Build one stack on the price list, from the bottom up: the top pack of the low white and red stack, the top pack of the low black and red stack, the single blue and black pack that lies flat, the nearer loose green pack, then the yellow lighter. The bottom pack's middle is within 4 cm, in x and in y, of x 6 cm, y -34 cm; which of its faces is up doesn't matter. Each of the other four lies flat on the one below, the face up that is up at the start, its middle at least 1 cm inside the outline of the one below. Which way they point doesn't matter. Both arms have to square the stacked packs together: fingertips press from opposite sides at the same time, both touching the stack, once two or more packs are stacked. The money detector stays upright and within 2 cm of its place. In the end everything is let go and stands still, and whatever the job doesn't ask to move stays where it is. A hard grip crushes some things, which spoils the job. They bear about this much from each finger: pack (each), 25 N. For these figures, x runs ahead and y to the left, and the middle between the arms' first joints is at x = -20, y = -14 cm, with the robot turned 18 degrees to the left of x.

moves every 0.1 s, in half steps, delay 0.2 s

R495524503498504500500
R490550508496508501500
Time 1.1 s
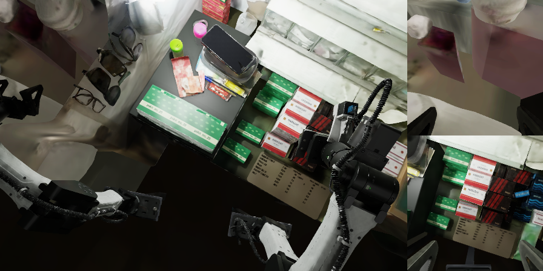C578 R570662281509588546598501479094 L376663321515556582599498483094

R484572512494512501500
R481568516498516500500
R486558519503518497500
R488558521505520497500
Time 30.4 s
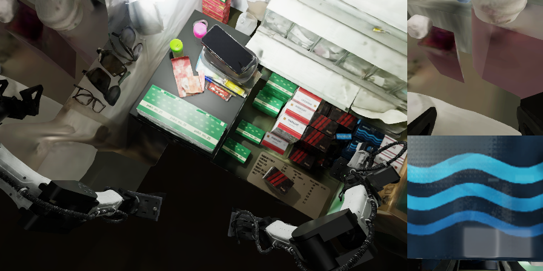C578 R617729272523586545588501453041 L376663321515556582599498483094

R474510448493502504500
R472510445491502504500
R467510444491502506500
R466510446491502506500
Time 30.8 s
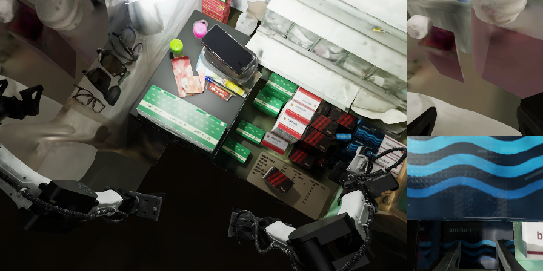C578 R617729268525585547588500453041 L376663321515556582599498483094

R464510448491500508500
R464510448491500508500
R467490460491500508500
R469470470490500508500
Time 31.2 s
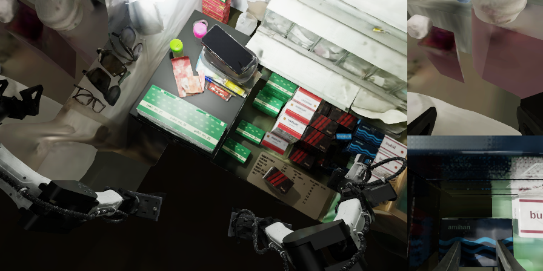C578 R615729262526584547588499453041 L376663321515556582599498483094

R469452478488498511540
R478436482486500509540
R491440488489500504535
R494456489490502500515
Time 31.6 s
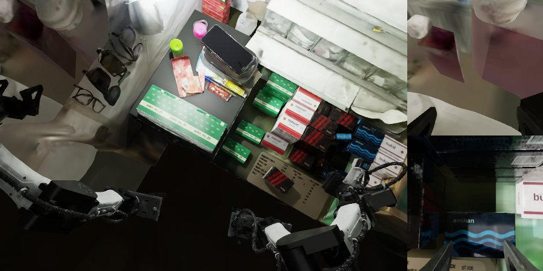C578 R611726259521587544588503453080 L376663321515556582599498483094

R491478486490502502508
R493484487492502500500
R500480490493502497500
R502480491493502495500
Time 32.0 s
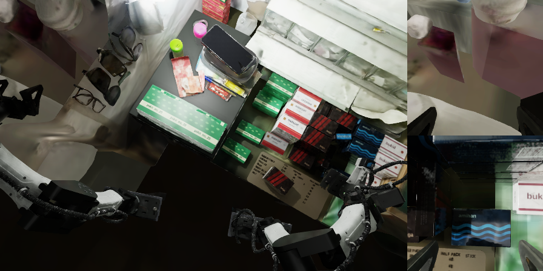C578 R610723259519588543588504453093 L376663321515556582599498483094

R505480493495502495500
R505484497
R502492500
hold
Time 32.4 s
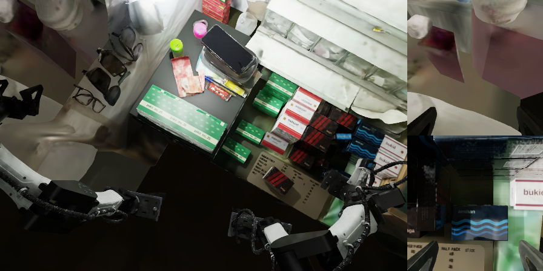C578 R611721258521589541588501452093 L376663321515556582599498483094

hold
hold
hold
hold
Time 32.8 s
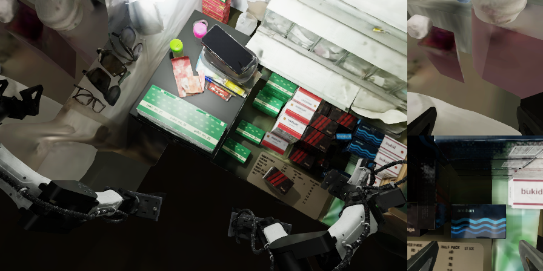C578 R610721258521589540588501453093 L376663321515556582599498483094

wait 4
R505518503498502500500
R508534507497502503500
R508538507
R507548503495504503500
R506550499497506503500
R502552498497506505500
R497552495495506507500
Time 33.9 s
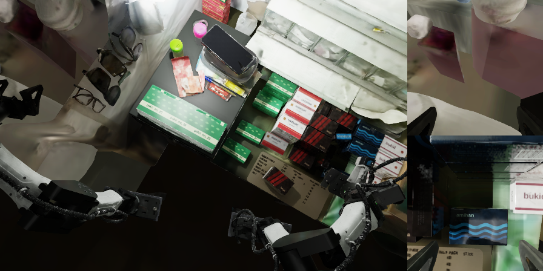C578 R612723259522589539589499454093 L376663321515556582599498483094

R492552493495504507500
R490550492497504507500
R490552492497504507500
R490554492497504507500
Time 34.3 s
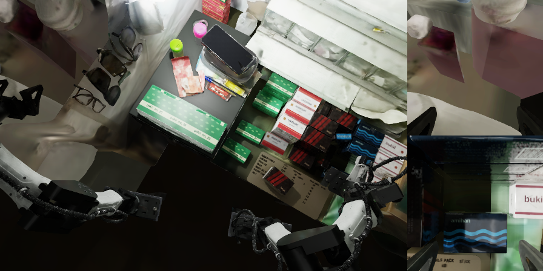C578 R613726260522589539588499453093 L376663321515556582599498483094

R490550492497504507500
R490544492497504507500
R490538492497504507500
R488534490497504507500
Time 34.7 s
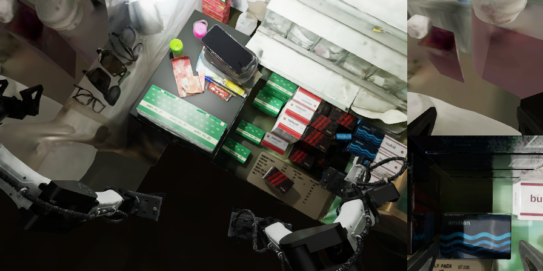C578 R613728260522589539588499453093 L376663321515556582599498483094

R488534490496504509500
R486536491496504509500
R488530490495504507500
R492518493499504504500
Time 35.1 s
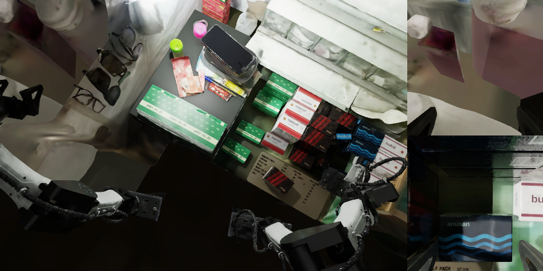C578 R613730259521590538588500453093 L376663321515556582599498483094

R500504498
hold
hold
hold
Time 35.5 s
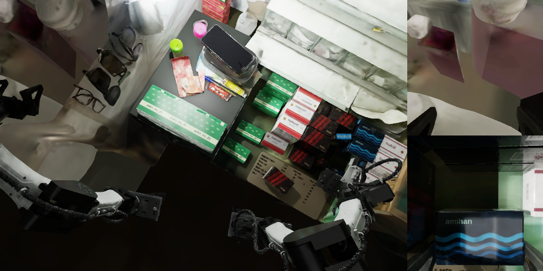C578 R611733259520590538587501452093 L376663321515556582599498483094

hold
R498500498500500500495
R498500500500500500495
R498502500500500500495
R500500500500500500495
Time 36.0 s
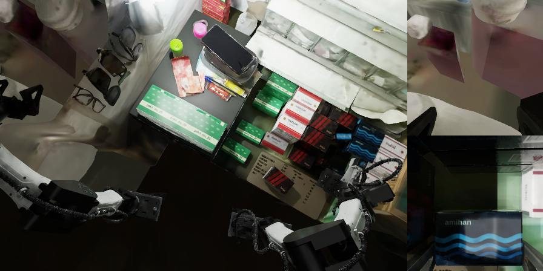C578 R611733259520590538587501451089 L376663321515556582599498483094

R500500500500500500495
hold
hold
hold
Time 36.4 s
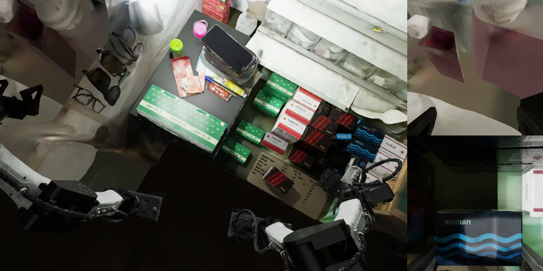C578 R611733259520590538587501451084 L376663321515556582599498483094

hold
R496480493
R493460487
R488436482
R489412478
R497422486
R501444494
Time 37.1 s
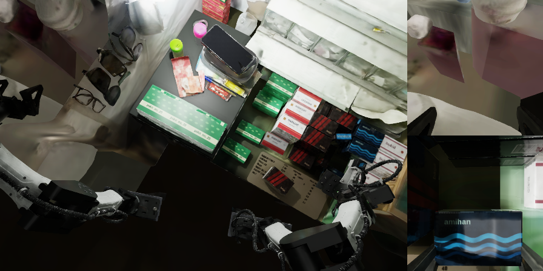C578 R609729256519591537587502450084 L376663321515556582599498483094

R493470497500494500500
R496476499500494500500
R502474502502494498500
R505472503501494496500
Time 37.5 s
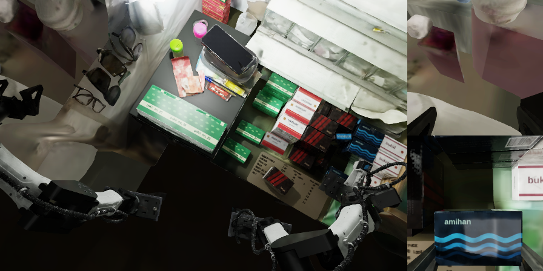C578 R609725255519591536586502449084 L376663321515556582599498483094

R507474503503494495500
R505482503503496495500
R500490502
R499496504
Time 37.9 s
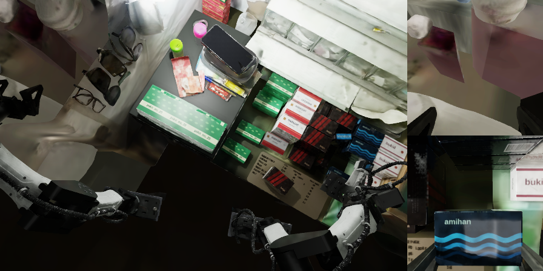C578 R610722255520591536587500451084 L376663321515556582599498483094

R499498504
R499498504
R501498504
hold
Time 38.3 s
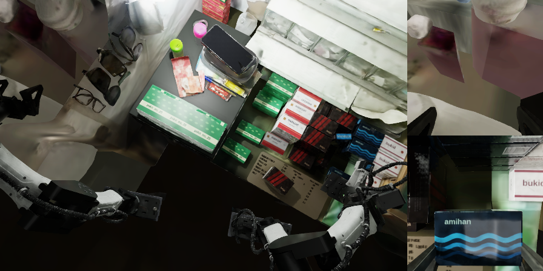C578 R609722255520591537588501452084 L376663321515556582599498483094

hold
hold
R492476502500504500500 L513510475495502503500
R484454501500508500500 L528518449490506508500
R486456501500508500500 L528518451489506506500
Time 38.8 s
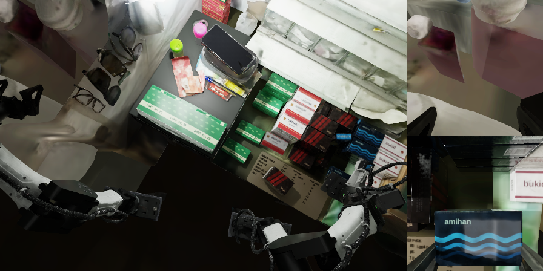C578 R609721255519591537588501452084 L376663321515556582598498483094

R463466498498510502500 L533516434488506511500
R439486493495512507500 L534518423487506515500
R420488491494514510500 L541528407483508518500
R433504484492516510500 L536522423485508516500
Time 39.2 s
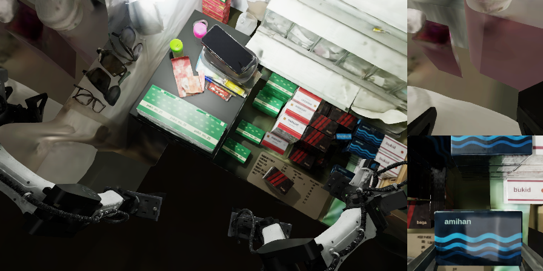C578 R606711257524588540587499451084 L379666313515560579598501480094

R427522477488518513500 L536522423483508518500
R421536474486520513500 L536528419482510520500
R409536475486518511500 L537534404480510523500
R433530476488518509500 L533526423484508520500
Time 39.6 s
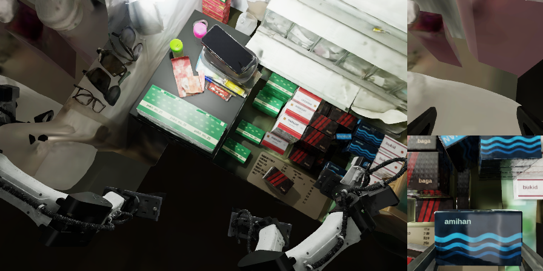C578 R594708258524588541586500449084 L383668301510566575596512477094

R437530475487522507500 L537526424484510522500
R431534474488524509500 L538530422483512524500
R417536475487522507500 L538534412481512527500
R416534471487524507500 L543534413480514529500
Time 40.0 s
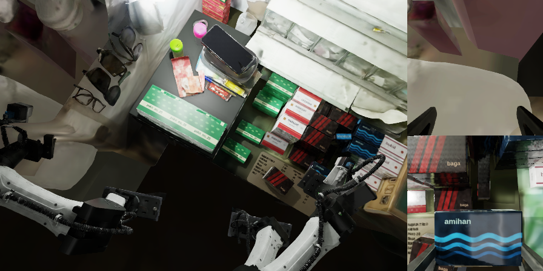C578 R583707258524588541585501448084 L386671291504570571594521473094

R422536470485528505500 L546536420478516529500
R427540467485530505500 L547536426477516527500
R443548465484534503500 L547536435477516525500
R464552465485538499500 L545536443478514521500
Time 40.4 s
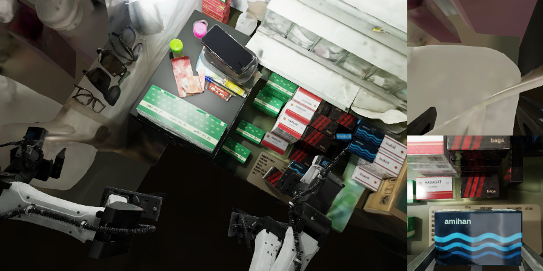C578 R567708259521588542586504449084 L390674279494575566588535467094

R481554467485538497500 L541534454479512517500
R494548473489536494500 L537530461480510512500
R501540477490532492500 L532526467483508508500
R512532479492528490500 L525522472486506501500
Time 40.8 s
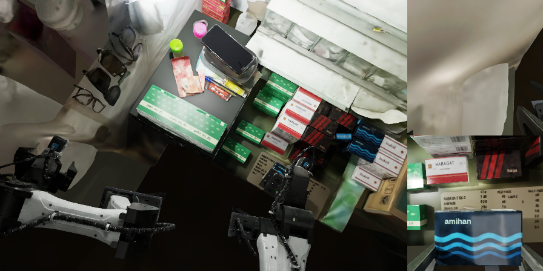C578 R557713257521590537582505443084 L395677273487579560579545458094

R518532480492522490500 L524524476488504501500
R522536481492520490500 L526524478487504499500
R520540481492516490500 L528524478488504501500
R519538486492514490500 L528520478488504503500
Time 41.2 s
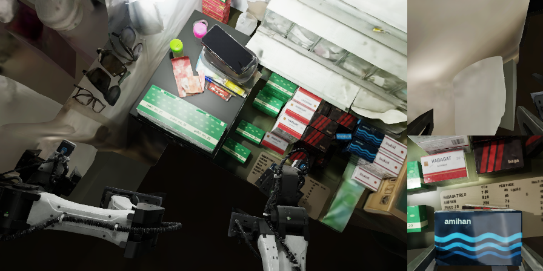C578 R556715256522591536579505439084 L397679271486581558577546455094

R521536491496512489500 L530522477488504501500
R520530496497510488500 L528520480489502498500
R520524498497510488500 L523518483491502496500
R520518500499510488500 L519518486492500493500
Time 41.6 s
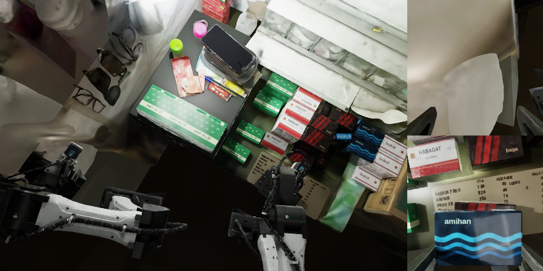C578 R556718255522592533578504437084 L399680269483581556573548452094

R520516500499510488500 L516516488492500493500
R520516498499508488500 L516516488492498493500
R520518496497508488500 L516514488494498493500
R518512496497508488500 L514512491494500493500
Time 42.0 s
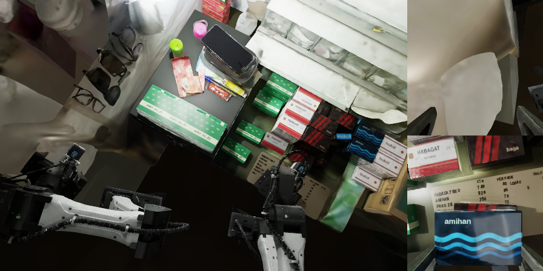C578 R557719255524591533577503436084 L399681268483582554573547451094

R514504499498506492500 L511508494
R510500500501504494500 L505504497
R506502499
R502504498
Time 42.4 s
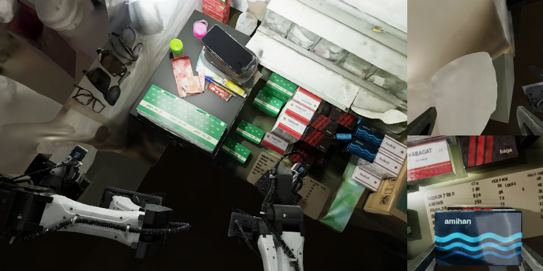C578 R558720255528590533575500434084 L401682267485584553574544450094

hold
hold
hold
hold
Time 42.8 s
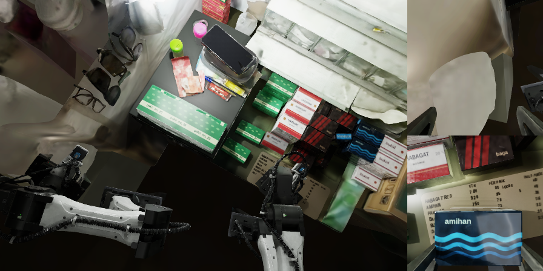C578 R559720255530590532575500433084 L401682267486584552574544450094

hold
R500500498498500502510 L516508497495504507500
R500500498498500502510 L535516490490510512500
R500500498498500502506 L558520494488520513491
L573520498488524509491
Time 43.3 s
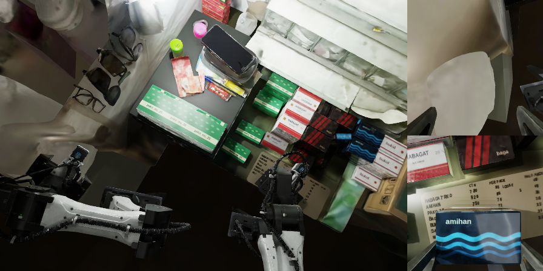C578 R559720255529590532575499434093 L403683267485585551573544448094

L576522502488524503495
R498484500 L579518503490518490493
R498468500 L577512506492510483493
R496456501 L573506509493506479500
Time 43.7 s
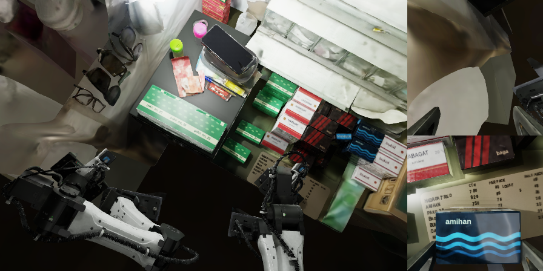C578 R559720255530590532575499433093 L419686268493587550556544430081

R500448500504498507500 L575502508492500473493
R501454494503496514500 L573498507490494472493
R500462490502494518500 L563496509490490473500
R507472486505488523495 L564492511490486473493
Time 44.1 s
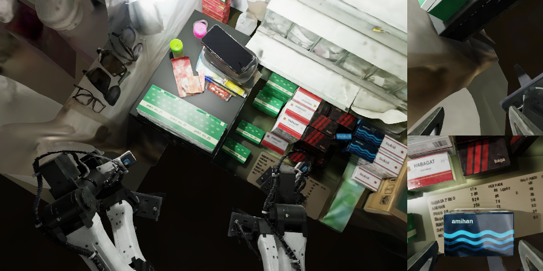C578 R560715255529590532573501431093 L433687269511589544549534420073

R515476483510486528495 L567488516488484474493
R520478481513482532495 L574486521488488474500
R519482486515474533495 L579482526491484475493
R521484491521466532495 L584476529495482477493
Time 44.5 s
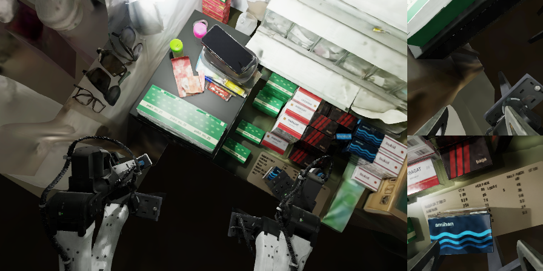C578 R567713250521593531565511425089 L445689265524592532545519413067

R523490493521464532495 L590472528497484476500
R511494504525462531495 L594472527497482476493
R503490514529464529495 L600470525499484476493
R496492517530470526495 L605468522501486475500
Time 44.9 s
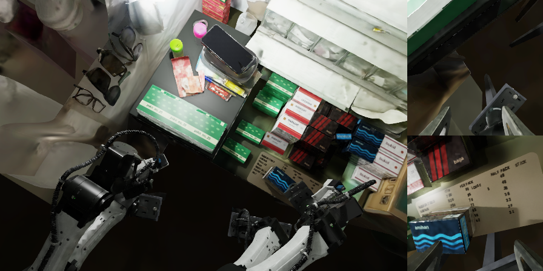C578 R575716245500593536563528427080 L459690264530593520545505411055

R492484518526476517495 L611466519502486473493
R490478519520482508495 L612466517502484473493
R486474519517486502495 L616468514502486473500
R487476517513490503495 L619470511502486473493
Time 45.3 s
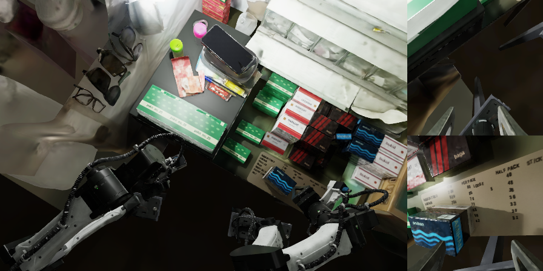C578 R576718245489591541566538434074 L470691261534593514544497410047

R487478515511492504495 L623470510502486471493
R488478513511494504495 L624470508503488469500
R490482510509496504495 L626472507503488469492
R491488506505498505495 L628472507505488466492
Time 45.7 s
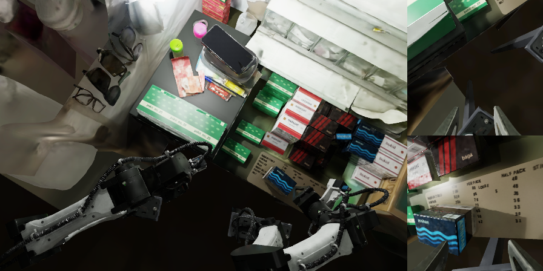C578 R575716246488589543568539438068 L483694258535593509545492411041

R493494504503500503495 L631476508503488467500
R496496501500500502495 L634478512503488467493
R500500500500500500495 L636480514505490466493
R502500500500500498495 L638478515505490464500
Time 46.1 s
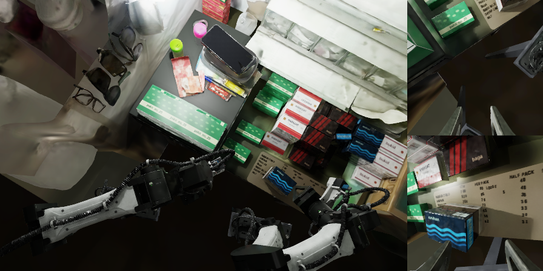C578 R574715247485588546567543440061 L496697256539592507546487412030

R502500500500500498495 L637480519505490464493
R502500500500500498495 L639482527504490462493
R502500500500500498495 L639484529506490462500
R502500500500500498495 L638486533506492462493
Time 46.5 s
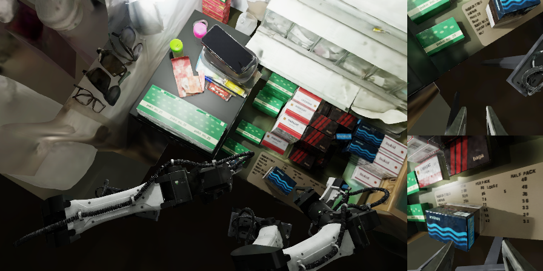C578 R574714247485588546567543440054 L510702257542590506548483414021

R502500500500500498495 L637486536506492462493
R502500500500500498495 L636484540506494462500
R502500500500500498495 L635486546504494460494
R502500500500500498495 L632488551504494460494
